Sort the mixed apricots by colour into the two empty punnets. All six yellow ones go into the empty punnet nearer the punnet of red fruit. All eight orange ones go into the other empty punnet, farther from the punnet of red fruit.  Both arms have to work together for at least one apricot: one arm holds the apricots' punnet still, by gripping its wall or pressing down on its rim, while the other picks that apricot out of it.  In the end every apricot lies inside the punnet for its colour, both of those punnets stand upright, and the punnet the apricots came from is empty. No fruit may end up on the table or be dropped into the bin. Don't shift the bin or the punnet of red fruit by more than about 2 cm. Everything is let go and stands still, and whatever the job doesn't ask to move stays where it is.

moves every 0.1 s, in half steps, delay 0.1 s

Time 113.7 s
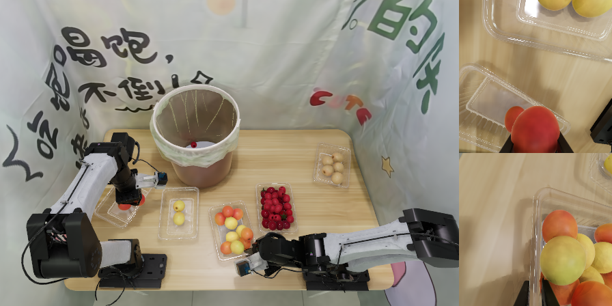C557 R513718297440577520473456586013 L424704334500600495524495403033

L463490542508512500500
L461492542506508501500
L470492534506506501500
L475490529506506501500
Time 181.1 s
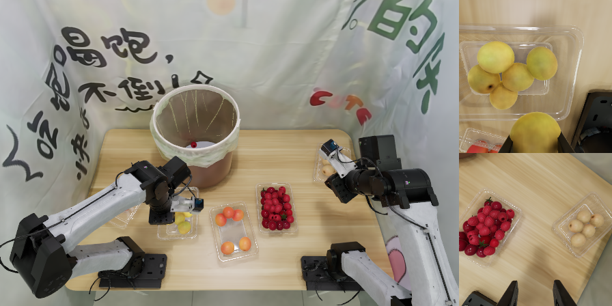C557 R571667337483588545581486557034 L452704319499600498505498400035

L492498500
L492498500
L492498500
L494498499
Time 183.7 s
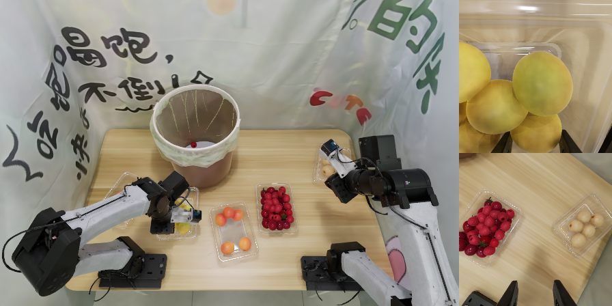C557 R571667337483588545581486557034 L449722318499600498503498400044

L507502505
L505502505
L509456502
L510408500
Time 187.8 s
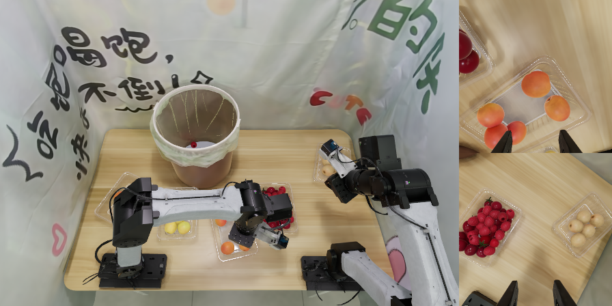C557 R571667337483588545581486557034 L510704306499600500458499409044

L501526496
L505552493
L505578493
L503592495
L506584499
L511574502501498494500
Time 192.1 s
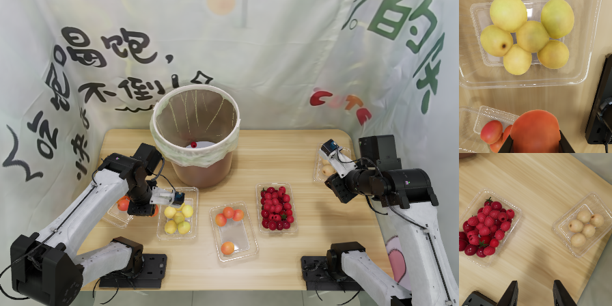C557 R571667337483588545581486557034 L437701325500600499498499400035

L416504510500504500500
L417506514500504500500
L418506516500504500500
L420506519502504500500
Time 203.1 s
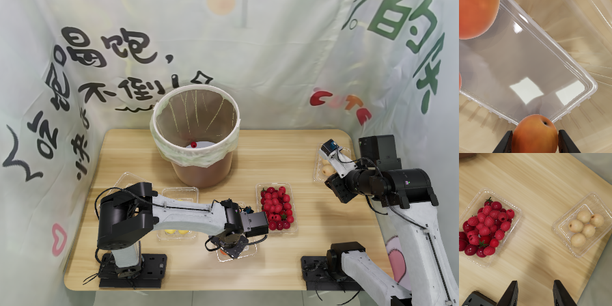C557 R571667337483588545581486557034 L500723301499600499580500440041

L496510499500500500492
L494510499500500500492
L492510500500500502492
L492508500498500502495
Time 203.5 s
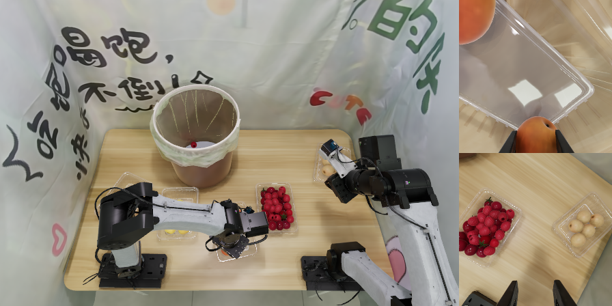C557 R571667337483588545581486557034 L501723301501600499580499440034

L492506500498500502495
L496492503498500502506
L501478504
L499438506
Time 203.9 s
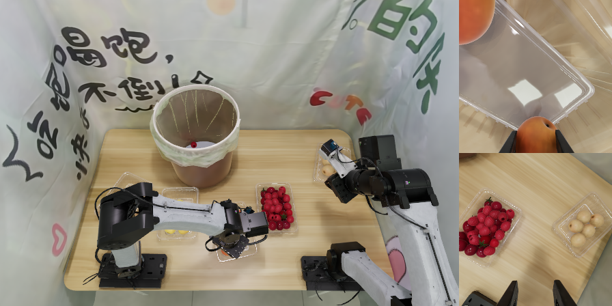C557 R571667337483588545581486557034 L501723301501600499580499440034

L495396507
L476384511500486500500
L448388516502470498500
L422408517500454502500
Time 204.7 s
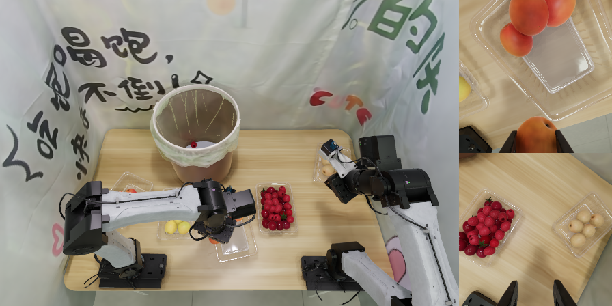C557 R571667337483588545581486557034 L490701306502600499593498463034

L405466522499442504500
L403484523499442504500
L403494525498444502500
L407498526498446502500
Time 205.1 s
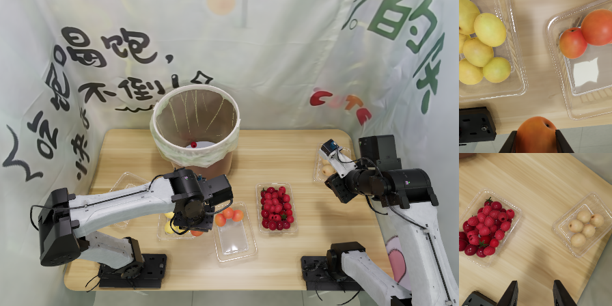C557 R571667337483588545581486557034 L477698310501600499600499492034

L412498527500446500500
L415500526500448500500
L415500526500448500500
L416500528500450500500
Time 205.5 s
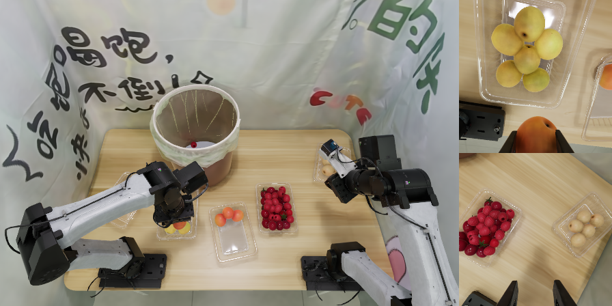C557 R571667337483588545581486557034 L463699316500600499598500522034

L418500530500452500500
L418502530500454500500
L421502532500456500500
L421502534502456500500
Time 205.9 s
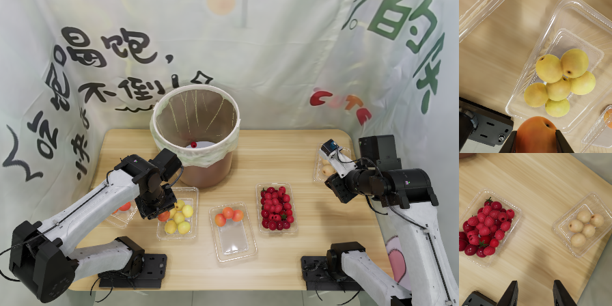C557 R571667337483588545581486557034 L450701323500600499586500551034

L423502535502458500500
L426504539504458499500
L427504543504460499500
L453502531504476499500
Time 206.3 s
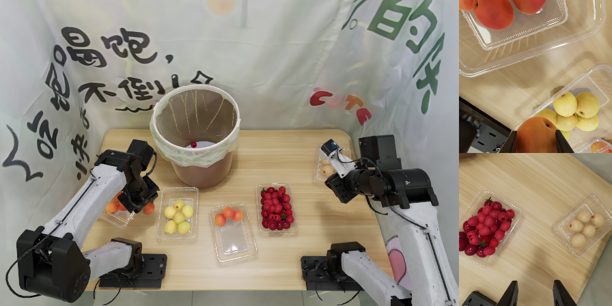C557 R571667337483588545581486557034 L436702329501600498568501573034

L457500533504478499500
L462496534506478501500
L454494537506474501500
L468488533508482500500
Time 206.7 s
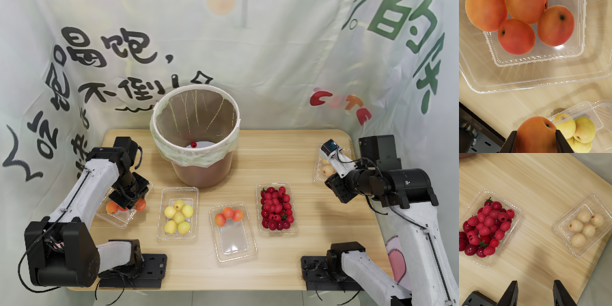C557 R571667337483588545581486557034 L429705332501600496555503583034

L472486532509488502500
L475486529509490502500
L473486528508490500500
L474486525508492500500
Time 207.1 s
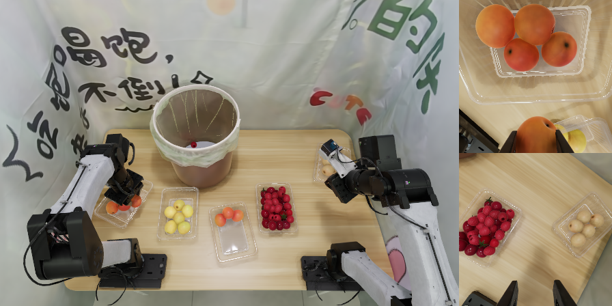C557 R571667337483588545581486557034 L425705336501600497548502588034

L476486523506494501500
L480486522507496503500
L480486522507496503500
L478486523507494503500
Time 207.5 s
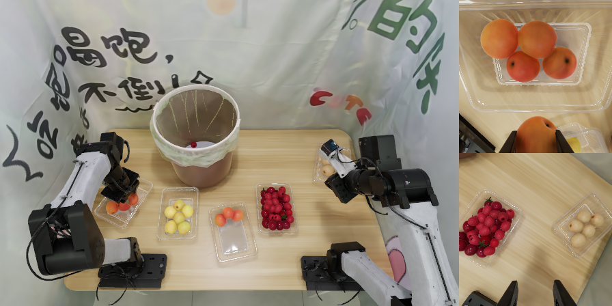C557 R571667337483588545581486557034 L422706337502600497544502590034

L481486520507496503500
L485484517507498503500
L490484514507500503500
L490484512507500503500
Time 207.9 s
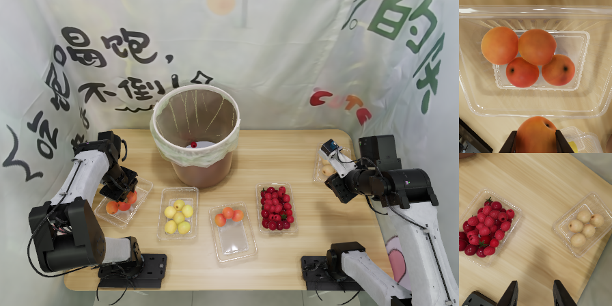C557 R571667337483588545581486557034 L420706339502600497542502591034

L490484512507500503500
L492484512507500503500
L494486509
L495490505
L496494501
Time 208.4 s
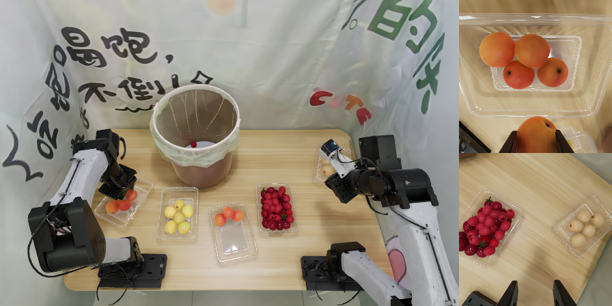C557 R571667337483588545581486557034 L420705340501600500542500591034

L498496498
L498496498
hold
hold
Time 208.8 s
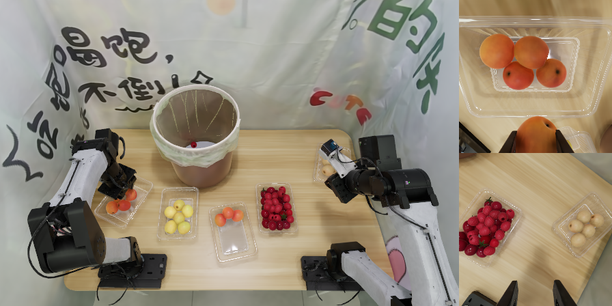C557 R571667337483588545581486557034 L419704340501600500542499591034

hold
hold
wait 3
L498526498
L494554499
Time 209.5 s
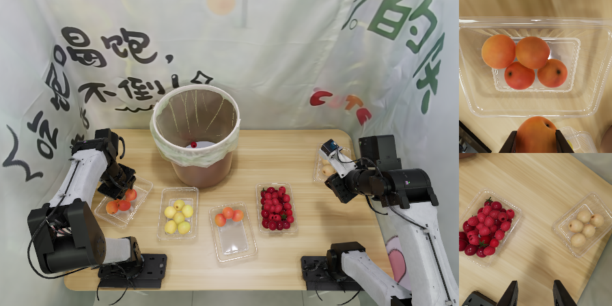C557 R571667337483588545581486557034 L419704340500600500542500591034

L495578497
L498592498
L497578507
L498562513
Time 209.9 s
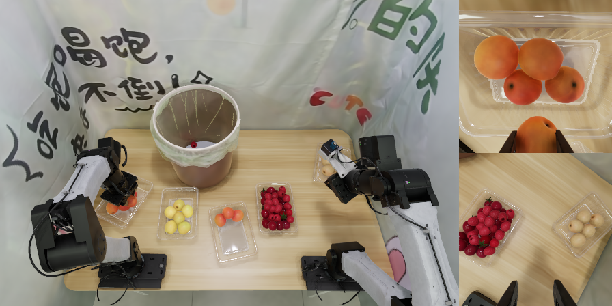C557 R571667337483588545581486557034 L419714338501600499542501591034

L497546515
L500542508
L500534502500500498514
L502526498498500498509
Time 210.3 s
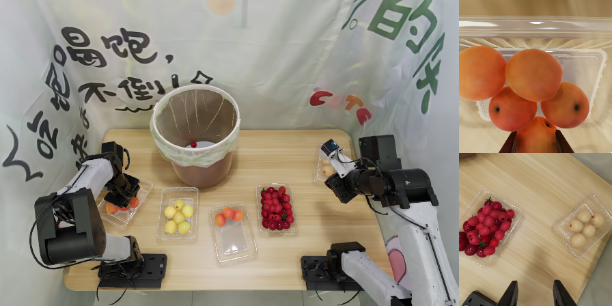C557 R571667337483588545581486557034 L418719340500600501542499591036

L502520498
L503518495
L503518493
L504518491
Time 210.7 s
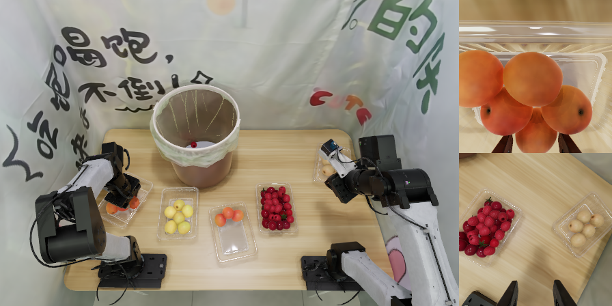C557 R571667337483588545581486557034 L418720341500600502542498591043

L504516491
L507464495
L510412498
L530392496
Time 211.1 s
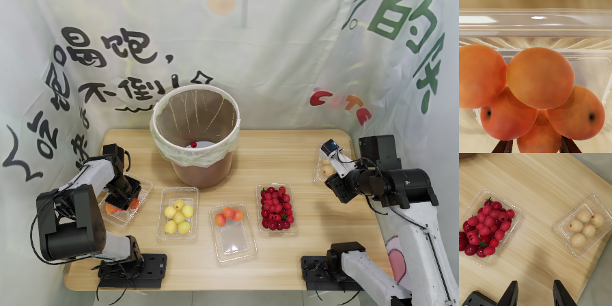C557 R571667337483588545581486557034 L418720340501600499542500591043

L551396490
L589412465
L609416451489498498500
L589430446492510500500
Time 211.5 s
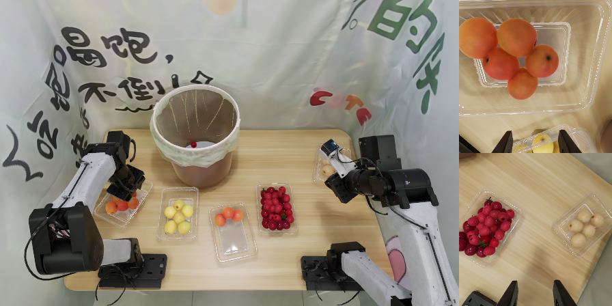C557 R571667337483588545581486557034 L427705341500600503547498588043

L560444440494520499500
L536466434494530499500
L533474437494540501500
L537484440496548501500
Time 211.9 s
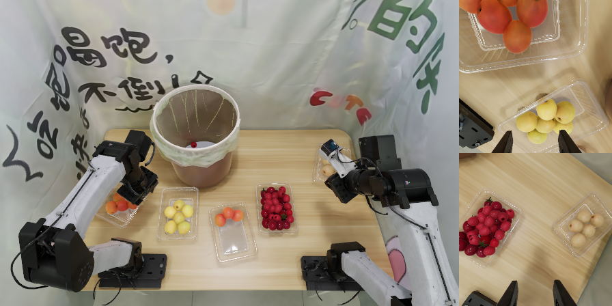C557 R571667337483588545581486557034 L438698334501600502558498581043

L537492440496552501500
L536498442494552501500
L536500446496552501500
L535502450496552501500
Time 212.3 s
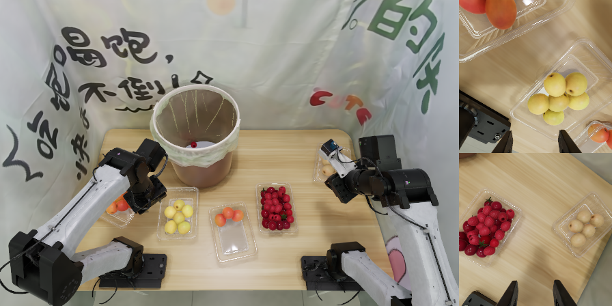C557 R571667337483588545581486557034 L445697326501600501578499562043

L536504452496552501500
L535502459498552500500
L538502462498552500500
L536502467498552500500
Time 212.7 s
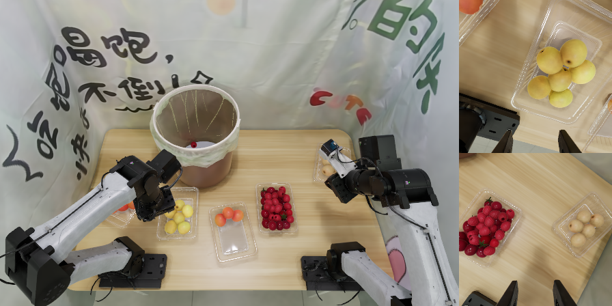C557 R571667337483588545581486557034 L452698319500600500593500537043

L539504472500552500500
L541504478500552500500
L544506483500554498500
L545504489500554498500
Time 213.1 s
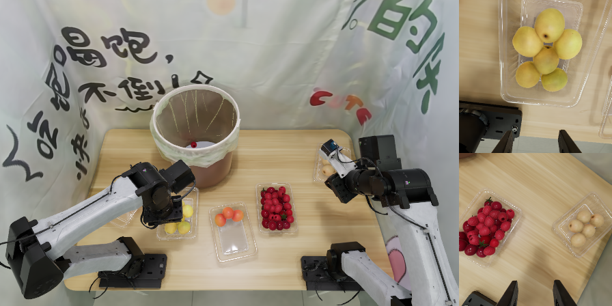C557 R571667337483588545581486557034 L458699314500600499599500510043

L548502493500554498500
L551500498501556496500
L556496504503556493500
L559494509502558491500
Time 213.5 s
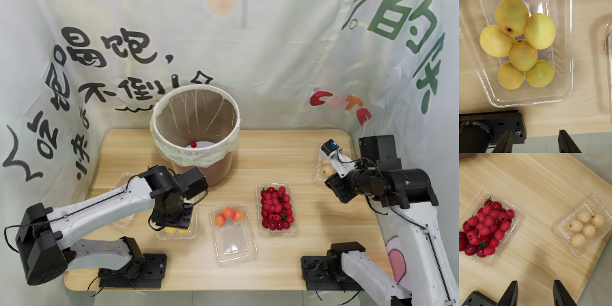C557 R571667337483588545581486557034 L463701312497600497598502483043

L561492511503558493500
L562492515503558493500
L562494517503560493500
L561494519503560493500
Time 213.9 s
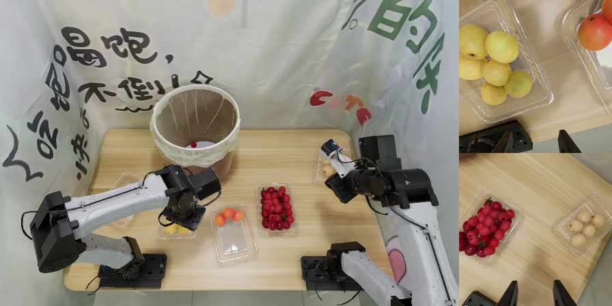C557 R571667337483588545581486557034 L471702314497600498590501456043

L561494521503560493500
L562494525503560493500
L562494527503562493500
L562496527501562494500
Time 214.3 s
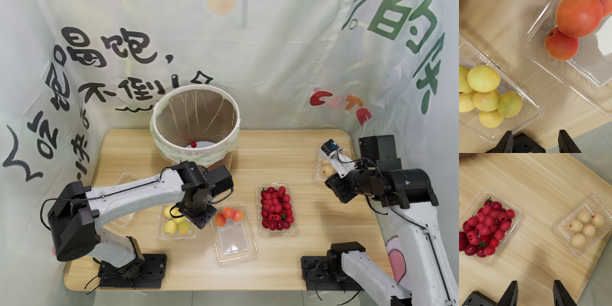C557 R571667337483588545581486557034 L478703317497600498575500433043

L558494526501558494500
L546492518501546494500
L541492512503538493500
L536492509501532494500
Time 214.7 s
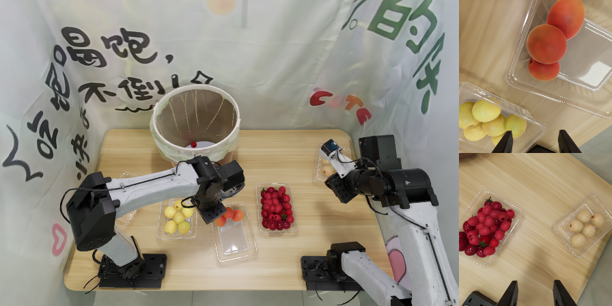C557 R571667337483588545581486557034 L484704321498600498556499417043

L536492509501528496500
L536492507501524496500
L534492506501522496500
L529492505501520496500
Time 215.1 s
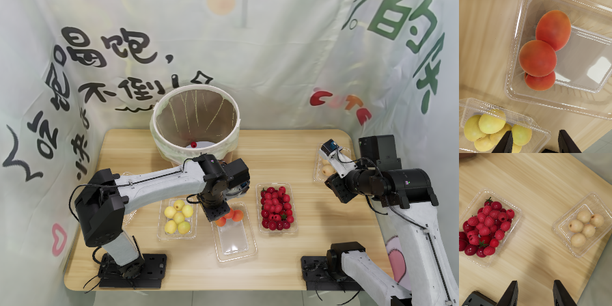C557 R571667337483588545581486557034 L488704323498600498545499411043

L529492501501514496500
L528492499501510496500
L526492497501506496500
L522492498501504496500
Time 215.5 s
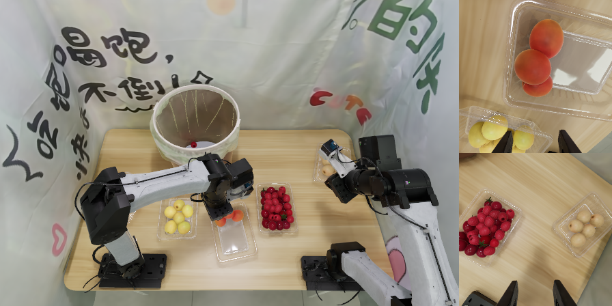C557 R571667337483588545581486557034 L490705323497600498540499408043

L516490499
L516490497
L516490497
L512492498
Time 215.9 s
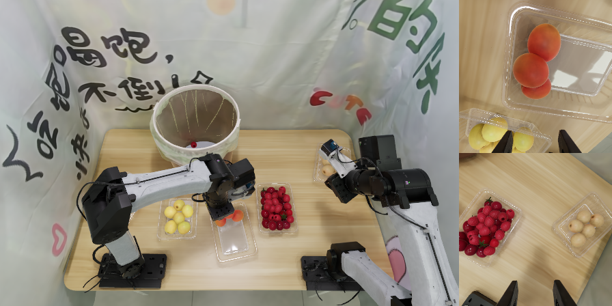C557 R571667337483588545581486557034 L491704323498600498539499408043

L506496499
hold
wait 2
L502526498
L501552496
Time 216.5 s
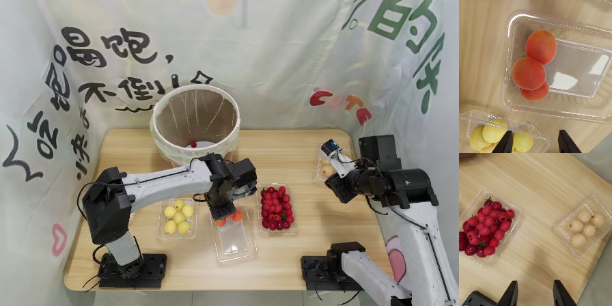C557 R571667337483588545581486557034 L492704323499600499539499408043

L499578496
L497592494
L502584500
L507574503
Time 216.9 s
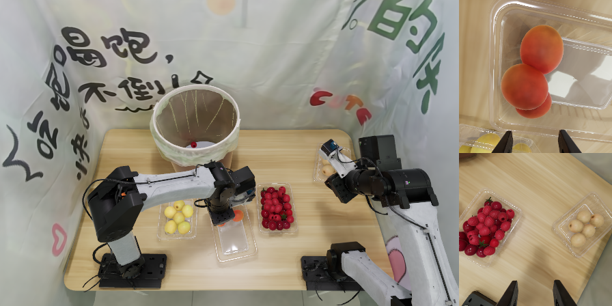C557 R571667337483588545581486557034 L491715322497600498538499408043

L509556504503498493500
L507544503503498493500
L504528501503498495495
L500518500502498498495
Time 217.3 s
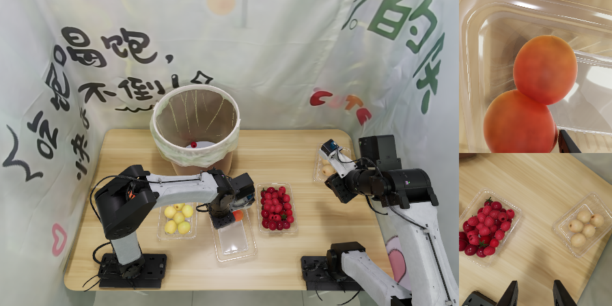C557 R571667337483588545581486557034 L493723323499600499538499408042

L496512499500498500492
L493510495498498502492
L491510496498498502492
L491510496498498502492
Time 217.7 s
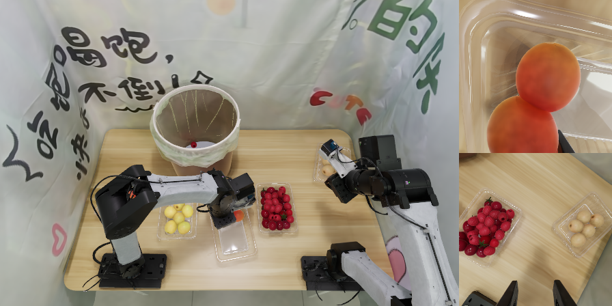C557 R571667337483588545581486557034 L493723323501600499538499408035

L491510496498498502495
L491508496498500502495
L495494493498500502506
L497480493
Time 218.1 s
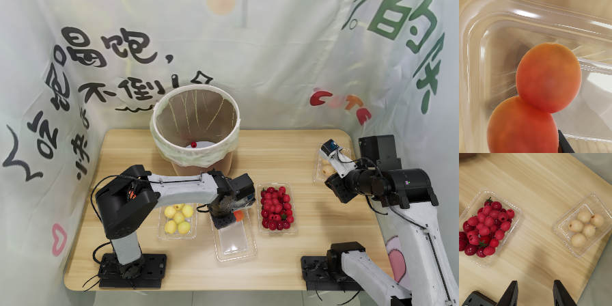C557 R571667337483588545581486557034 L493723323501600500538499408035

L493438495
L491398496
L476386490500484500500
L455392480502468498500
